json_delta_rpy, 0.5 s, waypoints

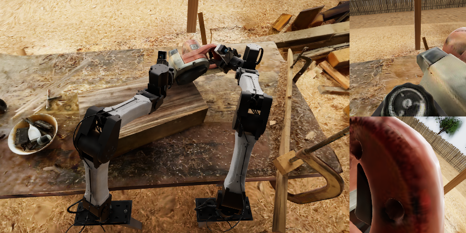R 645 -259 201, 74 65 -17, 63 -58 51, 50. L 554 -7 222, 98 -6 -19, -8 -99 -9, 50. Camera -101 -49 826, 54 -1 -84, -3 -100 -1

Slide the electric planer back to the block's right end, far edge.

{"right": {"position": {"x": -1.8, "y": -0.7, "z": 10.2}, "rotation": {"roll": -3.3, "pitch": -3.5, "yaw": 0.1}, "grip": 0.11}, "left": {"position": {"x": -6.5, "y": 1.2, "z": -13.1}, "rotation": {"roll": -2.6, "pitch": 2.1, "yaw": 2.3}, "grip": 0.47}}
